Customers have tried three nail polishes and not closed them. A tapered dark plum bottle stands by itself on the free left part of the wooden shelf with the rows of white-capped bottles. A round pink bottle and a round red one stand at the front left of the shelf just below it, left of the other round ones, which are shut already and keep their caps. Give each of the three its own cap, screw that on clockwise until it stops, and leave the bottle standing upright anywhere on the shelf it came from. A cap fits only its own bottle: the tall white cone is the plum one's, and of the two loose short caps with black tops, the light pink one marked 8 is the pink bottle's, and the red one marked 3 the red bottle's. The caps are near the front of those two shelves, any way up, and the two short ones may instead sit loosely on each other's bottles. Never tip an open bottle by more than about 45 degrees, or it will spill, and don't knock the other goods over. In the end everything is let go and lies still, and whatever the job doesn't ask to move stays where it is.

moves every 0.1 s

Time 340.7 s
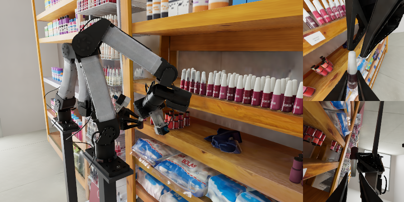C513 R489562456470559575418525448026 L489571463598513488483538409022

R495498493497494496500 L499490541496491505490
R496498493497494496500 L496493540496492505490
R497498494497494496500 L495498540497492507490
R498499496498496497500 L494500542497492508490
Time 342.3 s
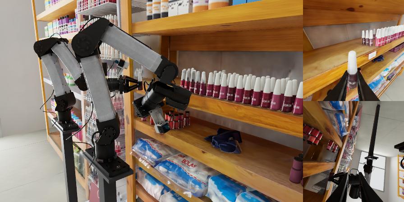C513 R488562454468562571423526442026 L487538503599499516516511402022

L493507529498492507490
L494506527497493507490
L494504529497492507490
L492495537496490505490
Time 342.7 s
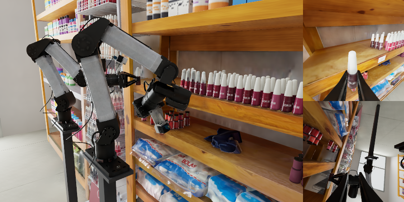C513 R488562454468562571423526442026 L484534513597498524524507403022

L495496527497492504490
L497497527497493504490
L498500531496492505490
L498501532496492505490
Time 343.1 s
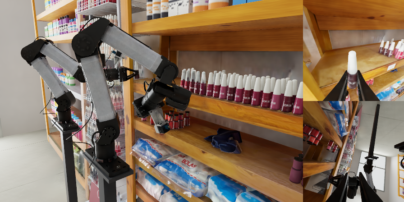C513 R488562454468562571423526442026 L482528523594495533533502406022

L509501530497493504490
L521507527498496504490
L529516523499497505490
L530518518499499504490
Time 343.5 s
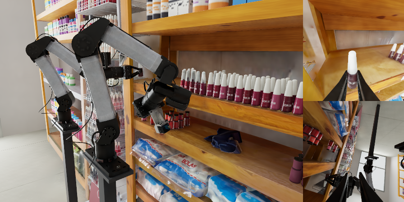C513 R488562454468562571423526442026 L487529531593498537538500407022

L522516510
L515505508
L508511506500499501490
L503523506500499503490
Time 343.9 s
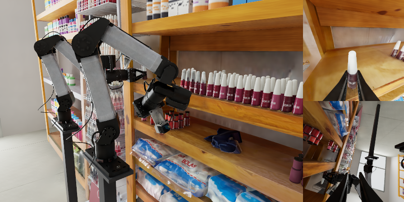C513 R488562455468562571423526442026 L492531532593498536536500407022

L501525506500498504490
L499526506500498505490
L498522505500498506490
L498519505500498505490
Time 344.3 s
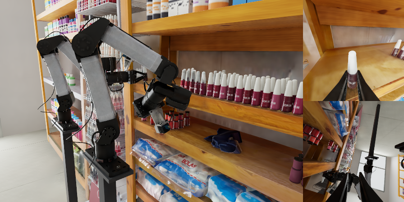C513 R488562455468562571423526442026 L492533532593497536536499407022

L498519505500498506533
L498520505499498506533
L499522505499498507522
L499522505499498507500
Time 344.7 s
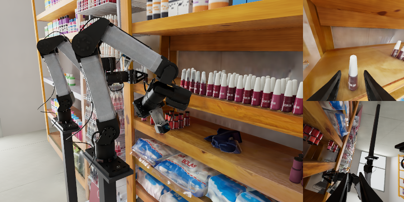C513 R488562455468562571423526442026 L492533532593496536536499407054

L499521505499498507500
L499517504500498506500
L499510502500499504500
L499507501
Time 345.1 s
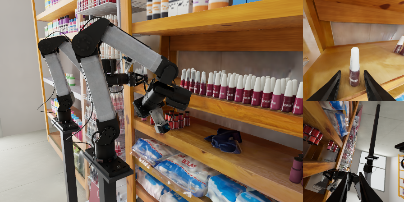C513 R488562455468562571423526442026 L492537533593500537537500407054

L496501497
L493495494500500500500
L484490490
L476486489501500498500
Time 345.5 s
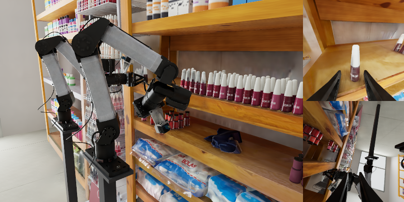C513 R488562455468562571423526442026 L489536532593501537537500407054

L473488485
L474495484500499499500
L484512482499497502500
L493523482498495503500
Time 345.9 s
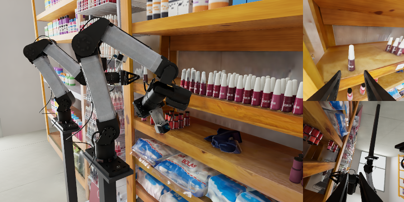C513 R488562455468562571422526442026 L482536525593500536536500407054

L501532484498493504500
L504531488497490502500
L505525492497488499500
L506520494497487496500
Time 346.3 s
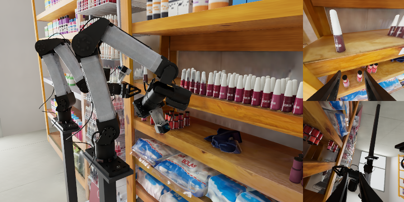C513 R488562455468562571422526442026 L484552519591512541541505409054

L507519496497486495496
L508519495498486494500
L510517495498487493500
L512511494497488490500
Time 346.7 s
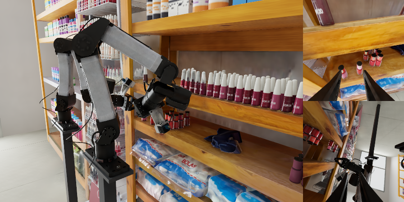C513 R488562455468562571422526442026 L486567516585517550549510413051

L511498496497490488500
L510496496496492488500
L509497495497493489500
L509503494497494491500
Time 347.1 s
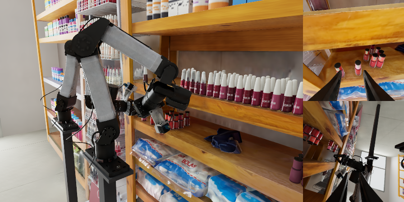C513 R488562455468562571422526442026 L488571515582514555555507417051

L508504494497495493500
L507500495497496493500
L506495496498497493500
L505497495498497494500
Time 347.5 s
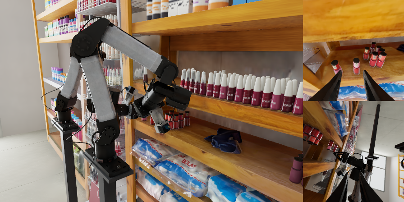C513 R488562455468562571422526442026 L489574514581513558557506418051

L505499495498497494500
L505500494498498495500
L505501495498498495500
L505501495498498495500
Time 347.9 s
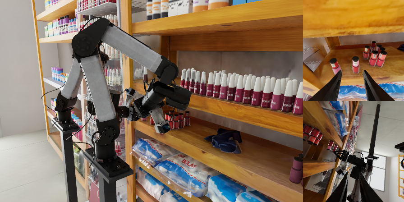C513 R488562455468562571422526442027 L490576513580513559559505419051

L505499495498498495500
L504496496499499495500
L503494497499499495500
L503494497499499496500
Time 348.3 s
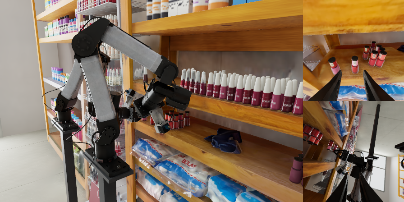C513 R488562455468562571422526442027 L491577513580512559559504420051

L503495497499499497500
L503495497499499497500
L503496497
L501497498
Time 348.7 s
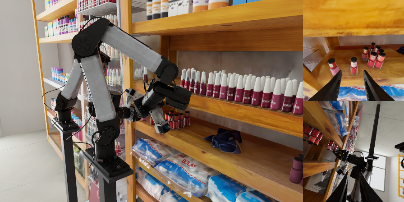C513 R488562455468562571422526442027 L491576512580510560560502420051

hold
hold
hold
L505502505
L509503511
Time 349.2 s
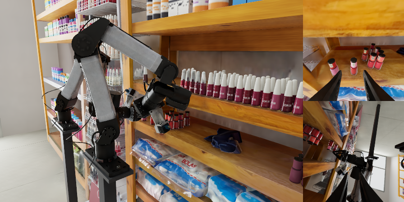C513 R488562455468562571422526442027 L492575512579510560560501420051

L516504515
L519505516
L519504512500502502500
L517504506501503502500
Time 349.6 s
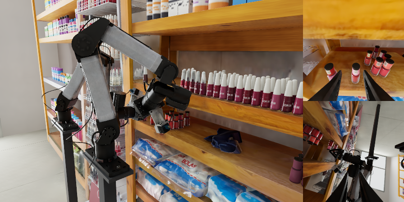C513 R488562455468562571422526442027 L496576517578509562563499422051

L514506503501503503500
L512508502501503504500
L511509503502503504500
L510509503502503504500
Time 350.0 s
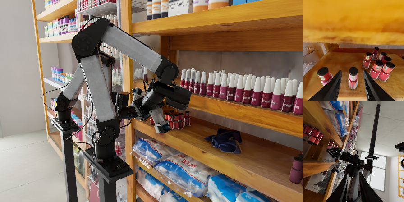C513 R488562455468562571422526442027 L500576518578509562562498422051

L510509503502503504500
L508507502501503503500
L507506503501503503500
L505506502501502503500
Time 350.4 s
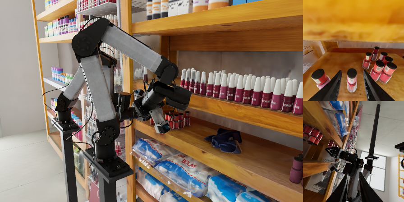C513 R488562455468562571422526442027 L502577519579509561561498421051

L503506502502502503500
L502505501502502503500
L502504501502502503500
L502502501501502502500
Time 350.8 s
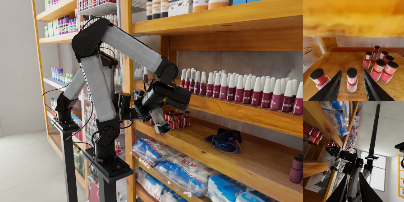C513 R488562455468562571422526442027 L502578519579509561561499421051

L502502501501502502500
L502502501
L501502500
hold
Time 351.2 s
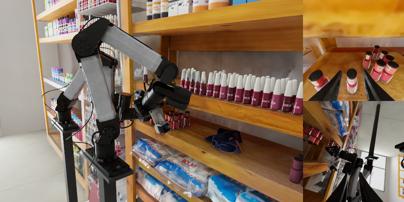C513 R488562455468562571422526442027 L503578519580510560560500420051

hold
hold
hold
L499501501500500501460
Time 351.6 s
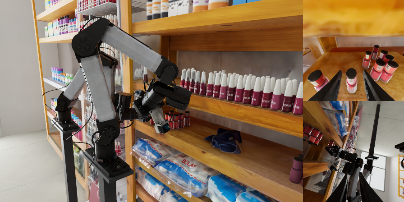C513 R488562455468562571422526442027 L503578519580510559559500420041

L499501500500500501460
L500500500500500500478
L500500500500500500489
L500500500500500500489
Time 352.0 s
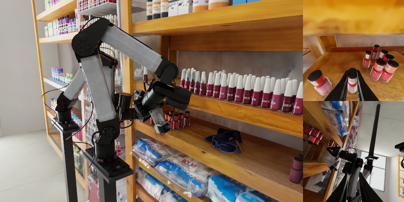C513 R488562455468562571422526442027 L503579519580510559559501420021

L500500500500500500489
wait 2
L499499500
L500498500
L497491501
L494485501
R501500500500500499500 L494481501
R501502500 L495479501
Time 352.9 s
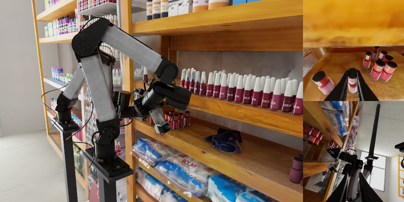C513 R488562455468562571423526442027 L502576519580511559559501419021

R504507502499496494500 L494484495
R507513503498493490500 L490491489
R511520504496489485500 L483492484
R513526505495486481500 L477489481
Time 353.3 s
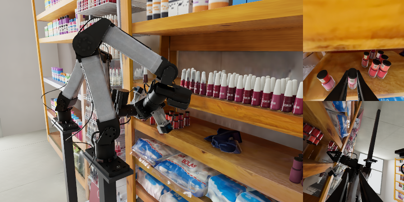C513 R489565456469565569428532438027 L499574516581512558558503418021

R515528505494485480505 L475477481499498498490
R517528505495486479505 L475467483498496496490
R518526505495488480500 L482459488498495496490
R518524505495489480500 L486458494498495498490
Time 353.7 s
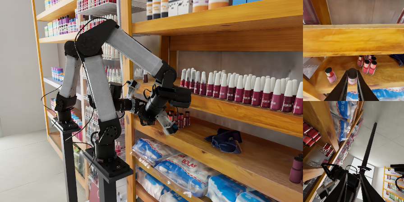C513 R492572458471573562443539428031 L494563509582509557557500418021

R518522505495489481500 L490461499500495501490
R518521506496489481500 L493462499501495503490
R518522506496489481500 L497461498502496503490
R517521507496489481500 L498461498502497503490
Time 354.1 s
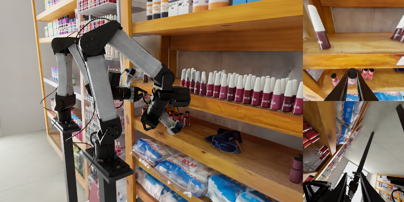C513 R494578460475578557458544421031 L493550509580509559559500420021

R518520508496490481505 L499461500502497503490
R519519509497490480505 L499460500502498503490
R519519509497490480505 L500458500
R519518510497490480500 L499457501501500502490
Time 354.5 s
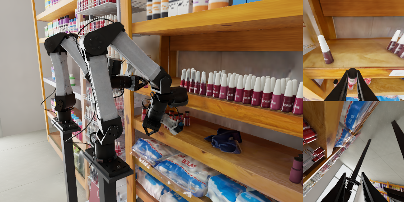C513 R496584462480583552473547416037 L494537508580509560560501420021

R519517511497490480500 L499460505500500500490
R520517512498491480500 L500463507499501499490
R520517513498491478500 L509483511
R521517515498490477500 L518499514500501501490
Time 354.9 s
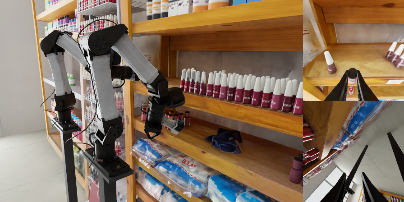C513 R497590465487586549488547413038 L495529511579509560561500420021

R522516518499489474505 L523508514
R523516521499489472505 L525508512
R523515524500488470500 L521499507499502496490
R525512526501488469500 L517491504498502493490
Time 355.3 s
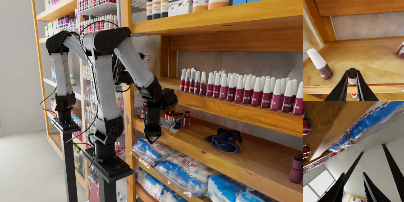C513 R498597469497589545510545411042 L501536516579514560560505420021

R526509528503489467500 L510496501499502494490
R525505530504490466500 L504506501499501497490
R523501532505491466506 L501508501
R524496534506491466506 L499510501
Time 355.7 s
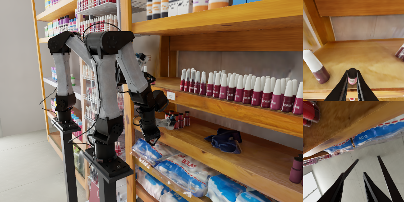C513 R498602475511588546533540415046 L502536517579512560560502420021

R523491536508492465500 L499510500
R522487537509493465500 L499510500
R519482538510494465500 L499510500501501502520
R518477539512495465500 L499510501501501502520
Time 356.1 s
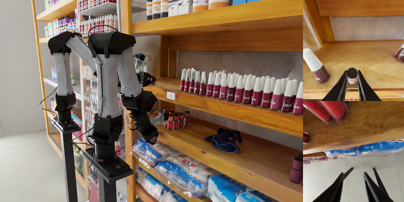C513 R499604483527582551554531422047 L502537517579511560560502420032

R515471540514496465500 L499509501501501502515
R513468540515497465500 L499504501
R510462542517498466500 L496496495500501498500
R509458543518499466500 L493490491499501497500
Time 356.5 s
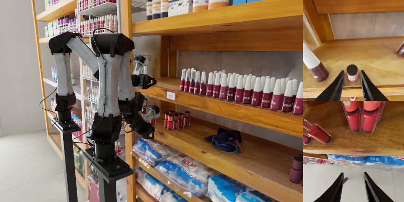C513 R497602493541569560569519430047 L502539516580512559559503419039

R505453544520500467500 L489486487499500497500
R502450544521502467500 L484481486499499497500
R505455534518504475500 L485483491499498497500
R504452535520505477500 L479485497498498498500
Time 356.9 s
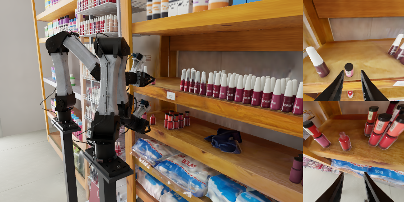C513 R494597502551552568577507437047 L500535512581511557557502418039

R501448539522506477500 L473487500497499500500
R498454536520506480500 L473489499497499500500
R492456536520506481500 L474488505495501502507
R493456531520508483500 L476494512494502504507
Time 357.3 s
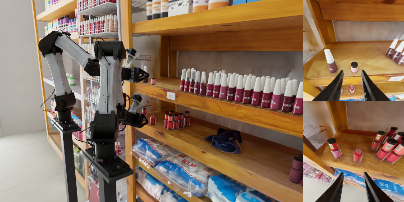C513 R490590512558535573579499438047 L492530512582512556556499417044

R493460529519508485500 L478499514494503506500
R493463524517508487500 L481502514494504506500
R500468515515507491500 L488505506496504505500
R500471512514507493500 L491508504496504506500
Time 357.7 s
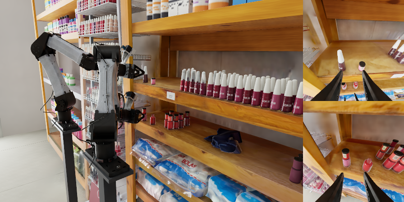C513 R487585520562523575578495437047 L487529517583517553554497416046

R500475510513507494500 L492507504496504505500
R496476512512506495500 L491504506496503504500
R496478511512506496500 L491500506496502503500
R497478509511506496500 L492500504497502502500
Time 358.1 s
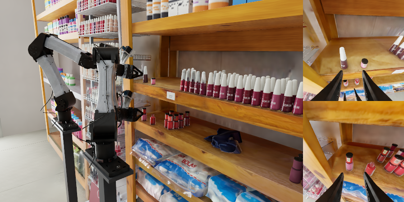C513 R485583523564517575576494436047 L486530519583522551552498415046

R498480508511506496500 L493500504497502502500
R498482507511505497500 L493499504497502502500
R499482506510505498500 L494498503497501501500
R499482506510505498500 L494497502497501500500
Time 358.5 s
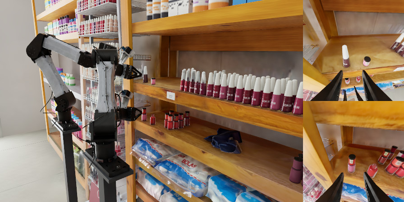C513 R484582524566513574575492435047 L484531520583526549551498414046

R500482504510504499500 L496496501
R501484503509504500500 L496495501
R502486502509504500500 L497494501
R502486501509504500500 L497494500
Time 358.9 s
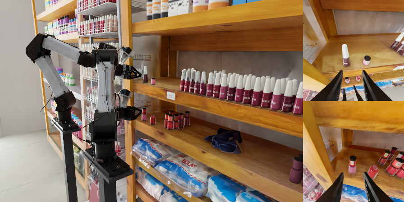C513 R484582525566512574575492435047 L484532520584527548550498414046

R502486502509504500500 L497494501
R502486502508504500500 L497494501
R501487502507503501500 L498494501
R500491501505502501500 L499496501
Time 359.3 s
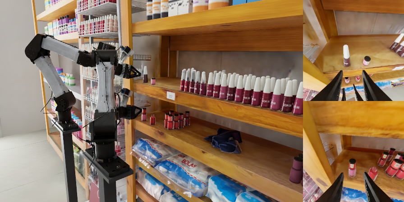C513 R484579526568508573573495432047 L483531521584526548551496414046

R500495500503501500500 L500498500
R500496500
L500498500
L500498500
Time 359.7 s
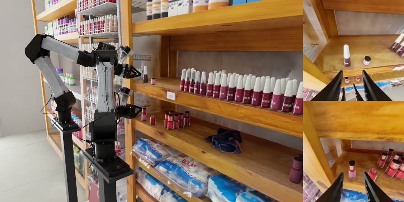C513 R484578526569506572573497431047 L483531521584526548551496414046

L500498500
L500498500
L500498500
L501498500
L501498500
L501498500
L501498500
L501498500
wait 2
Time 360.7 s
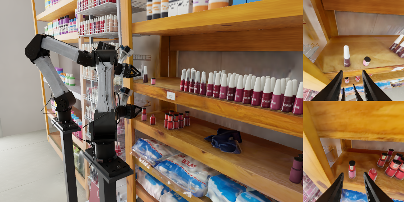C513 R484578526569506572573497431047 L483530521584526548551496414046

hold
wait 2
R506502505
R513502510499500501500
R518503515
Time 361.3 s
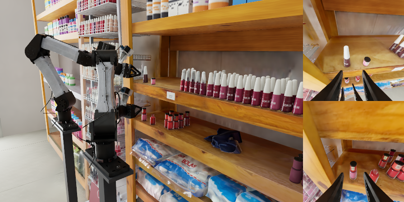C513 R485577527568506573573497432047 L483530521584526548551495414046

R519504516
R517506515
R512507512
R509505509
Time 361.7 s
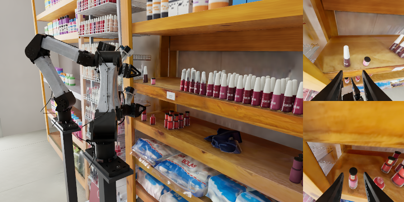C513 R489578532568507573573497432047 L483530521584526548551496414046

R507505508
R506505508500500501500
R506506508
R507506507
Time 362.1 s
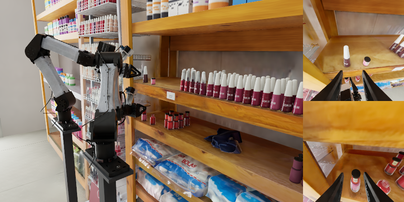C513 R489579535567507573574497433047 L483530521584526548551496414046

R507506505
R507505504
R507505501
R507503500
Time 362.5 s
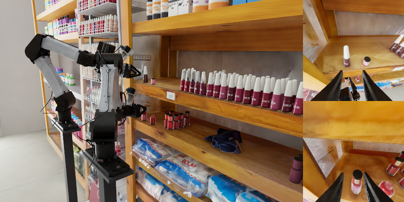C513 R490580536567508574574497433047 L483530521584526548551496414046

R507502500
R506502500
R506501500
R505501500
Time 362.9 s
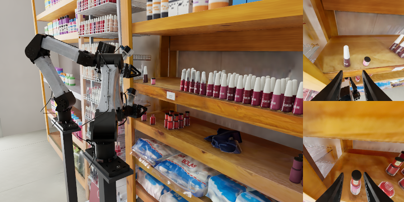C513 R491581536568508573573497432047 L483530521584526548551496414046

R503500500
hold
hold
hold
R500500500501499500461
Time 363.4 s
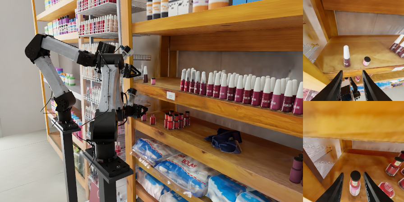C513 R491581536568508573573497432038 L483530521584526548551496414046

R500500500501499500461
R500499500501499500480
R500499499500500500489
R500499499500500500489
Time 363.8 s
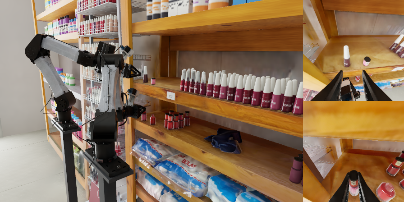C513 R491581536568508573574497432021 L483530521584526548551496414046

R500499499500500500489
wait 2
R500498499
R500497499
R500491497
R500484494
R500481494
R500478496
R494481496
